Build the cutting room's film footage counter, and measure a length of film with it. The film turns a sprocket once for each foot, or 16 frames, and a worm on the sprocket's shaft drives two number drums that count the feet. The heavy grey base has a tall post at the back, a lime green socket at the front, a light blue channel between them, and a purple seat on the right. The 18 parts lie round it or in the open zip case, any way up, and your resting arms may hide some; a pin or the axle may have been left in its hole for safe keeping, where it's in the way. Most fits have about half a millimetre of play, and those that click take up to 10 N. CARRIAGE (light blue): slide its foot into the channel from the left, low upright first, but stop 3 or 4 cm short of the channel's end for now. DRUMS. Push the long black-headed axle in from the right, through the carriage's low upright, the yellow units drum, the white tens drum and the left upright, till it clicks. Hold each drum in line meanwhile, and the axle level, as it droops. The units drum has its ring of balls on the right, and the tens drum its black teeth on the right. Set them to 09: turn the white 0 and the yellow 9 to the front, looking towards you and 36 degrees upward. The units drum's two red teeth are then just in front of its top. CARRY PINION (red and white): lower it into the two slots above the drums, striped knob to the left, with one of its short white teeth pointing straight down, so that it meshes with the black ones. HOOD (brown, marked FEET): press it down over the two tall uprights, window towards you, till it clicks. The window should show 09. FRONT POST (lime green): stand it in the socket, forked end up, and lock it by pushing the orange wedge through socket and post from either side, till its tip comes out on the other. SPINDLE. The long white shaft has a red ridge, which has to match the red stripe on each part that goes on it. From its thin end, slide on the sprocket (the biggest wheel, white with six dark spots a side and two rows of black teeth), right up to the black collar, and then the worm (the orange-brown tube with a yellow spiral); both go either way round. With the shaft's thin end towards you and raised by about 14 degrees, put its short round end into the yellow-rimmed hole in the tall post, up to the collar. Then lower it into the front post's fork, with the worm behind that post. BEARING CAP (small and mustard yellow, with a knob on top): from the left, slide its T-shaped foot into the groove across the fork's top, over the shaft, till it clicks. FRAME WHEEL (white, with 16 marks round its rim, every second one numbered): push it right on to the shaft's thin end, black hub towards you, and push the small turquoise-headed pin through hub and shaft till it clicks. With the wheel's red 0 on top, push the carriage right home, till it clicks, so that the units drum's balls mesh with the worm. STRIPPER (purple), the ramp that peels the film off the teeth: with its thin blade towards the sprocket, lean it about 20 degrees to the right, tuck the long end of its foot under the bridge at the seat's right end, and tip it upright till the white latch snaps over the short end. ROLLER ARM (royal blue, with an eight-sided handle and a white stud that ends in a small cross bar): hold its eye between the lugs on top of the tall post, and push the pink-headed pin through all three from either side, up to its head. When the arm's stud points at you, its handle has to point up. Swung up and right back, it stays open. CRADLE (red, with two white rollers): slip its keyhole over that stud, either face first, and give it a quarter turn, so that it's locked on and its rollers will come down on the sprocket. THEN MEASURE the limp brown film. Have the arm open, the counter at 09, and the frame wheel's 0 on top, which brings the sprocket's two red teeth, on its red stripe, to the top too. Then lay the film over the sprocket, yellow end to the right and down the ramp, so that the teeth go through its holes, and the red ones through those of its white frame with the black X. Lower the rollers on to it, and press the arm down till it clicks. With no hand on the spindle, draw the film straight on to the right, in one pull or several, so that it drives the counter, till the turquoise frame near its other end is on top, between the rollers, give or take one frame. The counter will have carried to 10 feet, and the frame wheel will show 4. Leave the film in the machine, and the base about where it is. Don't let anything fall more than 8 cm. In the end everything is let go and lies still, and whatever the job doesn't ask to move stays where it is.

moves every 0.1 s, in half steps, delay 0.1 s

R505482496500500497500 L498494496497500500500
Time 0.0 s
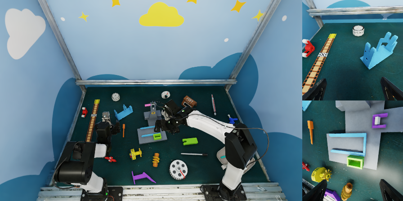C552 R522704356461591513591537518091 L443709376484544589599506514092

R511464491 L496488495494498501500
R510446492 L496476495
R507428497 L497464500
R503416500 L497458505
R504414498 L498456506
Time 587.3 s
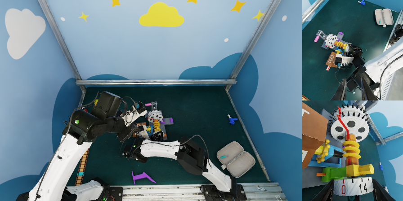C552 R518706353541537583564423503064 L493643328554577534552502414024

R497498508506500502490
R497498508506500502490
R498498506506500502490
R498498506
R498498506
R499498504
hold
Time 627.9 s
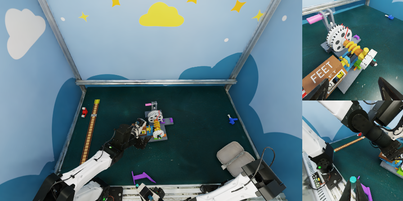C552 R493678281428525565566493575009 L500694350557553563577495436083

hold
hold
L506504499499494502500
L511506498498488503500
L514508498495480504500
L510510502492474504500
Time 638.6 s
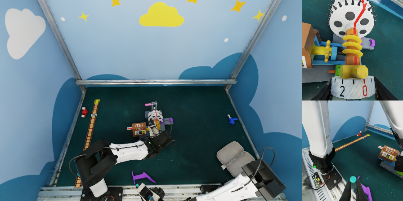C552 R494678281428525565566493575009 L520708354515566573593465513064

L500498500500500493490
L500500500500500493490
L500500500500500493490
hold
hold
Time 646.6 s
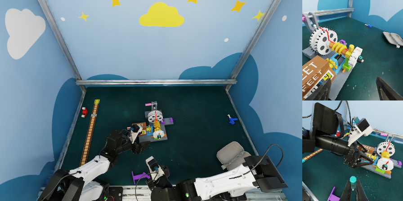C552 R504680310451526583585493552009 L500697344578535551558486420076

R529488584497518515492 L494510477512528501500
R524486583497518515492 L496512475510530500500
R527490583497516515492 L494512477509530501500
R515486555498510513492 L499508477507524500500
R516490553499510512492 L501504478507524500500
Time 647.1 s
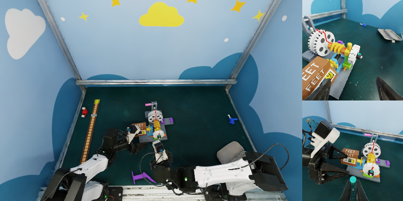C552 R511681328464525590593496538009 L498697342583533545550491414076

R519492560498512513492 L500502483508524499500
R526498577498518513492 L495502487508524499500
R521500561498514510492 L498502486507520500500
R517510556499514509492 L500500483508522499500
R515520552498514506492 L500500483508522499500
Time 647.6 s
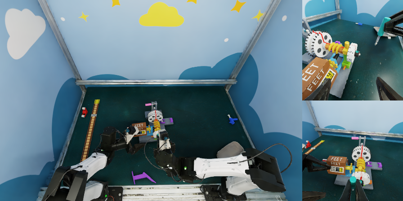C552 R516681339474524594596500527009 L497697342586533539543495410076

R517522556498516506492 L498502486507522497500
R514516546499514509492 L499502487504520498500
R504514532499510512492 L499502487506520499500
R497516522499508512492 L498500486507520497500
R495518521500506510492 L496502488505518496500
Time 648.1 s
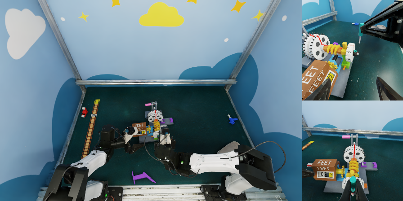C552 R519687347483525595598499518009 L495697342588532535537500407076

R497512518500506510492 L499504487502516497500
R498506513502504511492 L501502488502516497500
R499504509501504508492 L501500491502514497500
R500510507500504507492 L500500493501512496500
R503514507 L501502491501512496500
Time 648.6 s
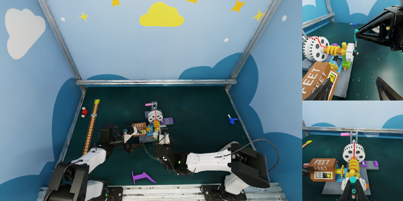C552 R519690348484525595599500516009 L495697342589531532533502406076

R504516505499502504492 L501502491501510496500
R504510505 L501500491501510496500
R505508506 L500500490499508494500
R503502507 L501502491498508496500
R503502507 L501502491498508496500
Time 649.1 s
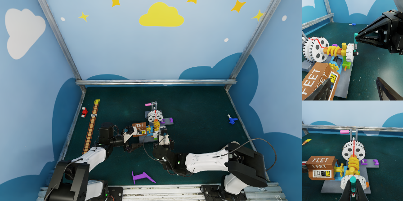C552 R519692348484526595599500516009 L495697343590531531532503405076

R503502507 L502502490498508496500
R503502507 L501502491498506496500
R502502504 L500500493500504497500
L501500496
hold
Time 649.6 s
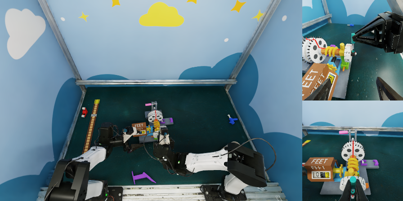C552 R519692349485525596599501515009 L495697342591530528529502404076

hold
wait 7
R502506501
R500512503
R500510503
hold
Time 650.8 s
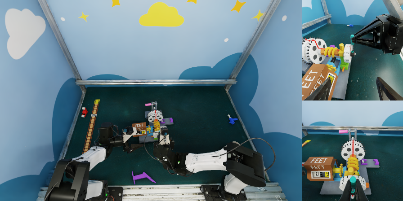C552 R519694349485526595599501515009 L495696341591529528528502404076

R499496502
R500494500
R500494500
R500496500
R500496500
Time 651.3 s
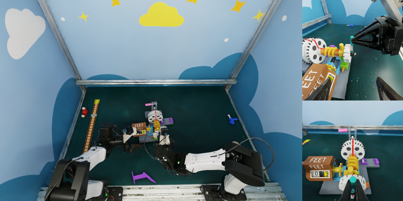C552 R519694349485526595599502515009 L495697341591530528528502404076

R500496500
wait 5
R497498498
R495498497503498500492
R495502497
R495506497
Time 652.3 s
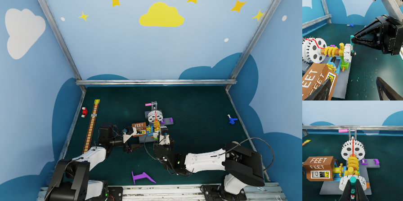C552 R519693349484525596599502516009 L495697341591530528529502404076

R497510498
R497514498
R497518498
R498522496
R498518496
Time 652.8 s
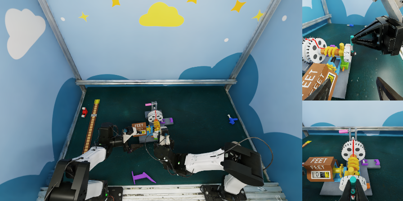C552 R519694349484524596599503516009 L495697341591530528529502404076

R497514498
R497512498
R497512498
R497512498
R497512498
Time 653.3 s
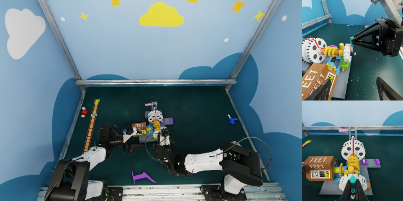C552 R519695349484524596599503516009 L495697341591530528529502404076

R498508499
hold
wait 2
R499508502
R499512504497500500492
R499514504
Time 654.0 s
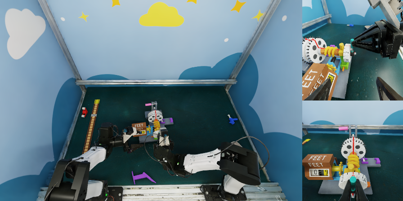C552 R519697349484525596599501516009 L495697341591530528529502404076

R500512503499500502492
R499510502
R500512500497500500492
R502514501497498500492
R503518500497498498492
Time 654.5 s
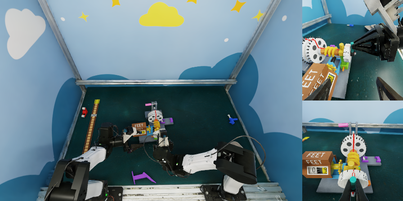C552 R519699349484525595599500516009 L495697341591530528529502404076

R503518500
R503514500
R503508500
R503508500
R503508500
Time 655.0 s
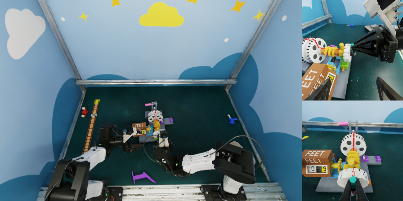C552 R519700349484525595599500516009 L495697341591530528529502404076

R503508500
R503508500
R503508500
R503508500
R503508500
R503508500
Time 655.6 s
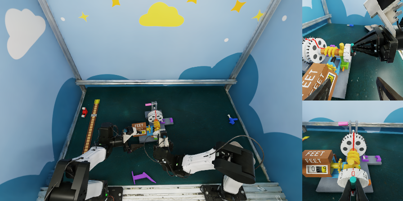C552 R519700349484525595599501516009 L495697341591530528529502404076

R503508500
R503506500
R502504501
R500500500500500500492
R500500500500500500521
R500500500500500500521
R500500500500500500517
R496486502504502505500
R493482503505502506500
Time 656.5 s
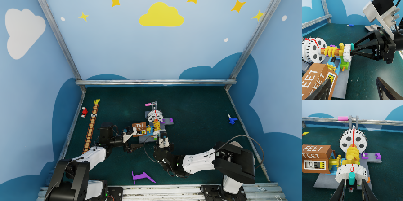C552 R520703349483528594598498518029 L495697341591530528529502404076

R493482503505502506500
R495482504505502506500
R495484504504502505500
R496488502504502505500
R498490503
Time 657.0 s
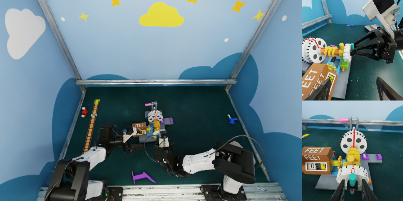C552 R519702349483527595598500518029 L495697341591530528529502404076

R499490502
R497494500
hold
hold
hold
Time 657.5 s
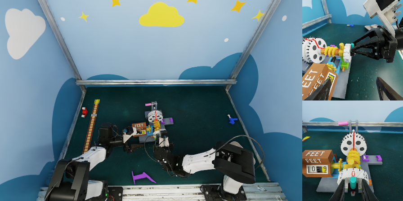C552 R519700350483525595599502517029 L495697341591530528529502404076

R506500487500502497500
R510498475
R512500476
R511496471
R514492473
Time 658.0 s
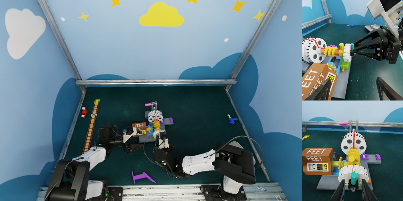C552 R519701347484525595599500516029 L495697341591530528529502404076

R515490472
R516494477
R517498480
R514500480
R512498476
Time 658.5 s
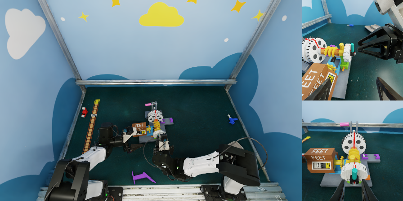C552 R519699344484525596599500516029 L495697341591530528529502404076

R511494478497498500500
R512494484
R512494489
R511500491
R511502491
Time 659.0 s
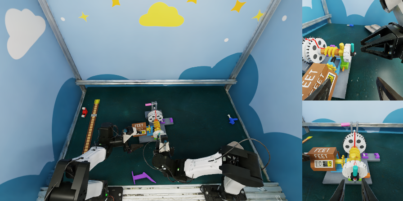C552 R519698342484525595599501516029 L495697341591530528529502404076

R511502491
R511502491
R510502492
R507502497
hold
